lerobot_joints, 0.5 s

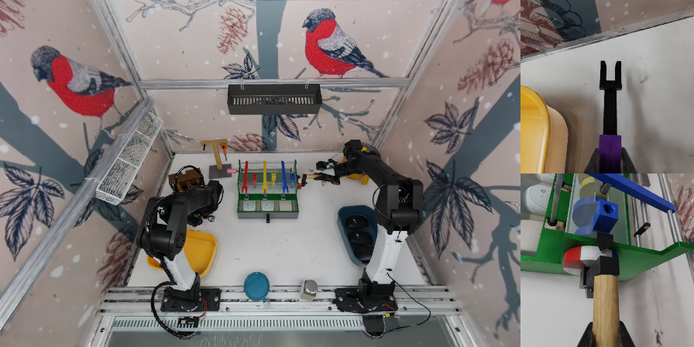R joints -1 115 94 -49 -47 -91, 448 -189 138, 23 74 -64, 94 0 34, 18. L joints -10 99 57 -51 -49 -85, 289 382 65, 8 74 -66, 97 -22 -13, 16. Camera -150 55 848, 66 1 -75, 0 -100 -1
{"right_j1.pos": -1.2, "right_j2.pos": 115.3, "right_j3.pos": 94.2, "right_j4.pos": -49.3, "right_j5.pos": -47.3, "right_j6.pos": -91.2, "right_grip.pos": 19, "left_j1.pos": -10.1, "left_j2.pos": 99.3, "left_j3.pos": 56.9, "left_j4.pos": -50.6, "left_j5.pos": -48.7, "left_j6.pos": -84.7, "left_grip.pos": 17}

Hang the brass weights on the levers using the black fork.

{"right_j1.pos": -1.2, "right_j2.pos": 115.3, "right_j3.pos": 94.2, "right_j4.pos": -49.3, "right_j5.pos": -47.3, "right_j6.pos": -91.2, "right_grip.pos": 5, "left_j1.pos": -6.4, "left_j2.pos": 81.8, "left_j3.pos": 40.8, "left_j4.pos": -20.1, "left_j5.pos": -39.8, "left_j6.pos": -44.2, "left_grip.pos": 1}
